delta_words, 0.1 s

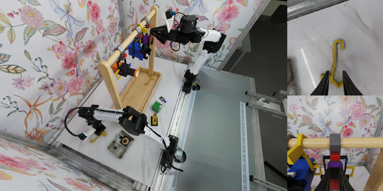R 50 365 681, -92 -1 40, 40 2 92, 17. L -322 837 259, -21 94 -27, -78 0 63, 28. Camera 883, -1 83 56, 100 1 0

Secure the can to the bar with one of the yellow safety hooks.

R right 1 down 11 tipright 1 close 8 L right 0 tipaway 0 close 1
